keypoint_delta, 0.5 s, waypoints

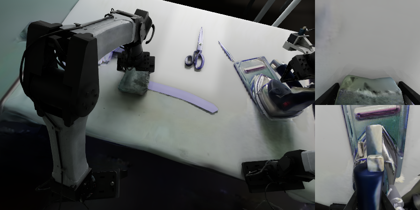R 455 432 269, -4 100 2, 99 4 15, 32. L -62 548 365, 0 100 9, 100 0 -2, 94. Camera 564, 3 93 36, 100 -4 0

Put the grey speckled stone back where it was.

R498501497486502504527499512 L500500500459500501541500499
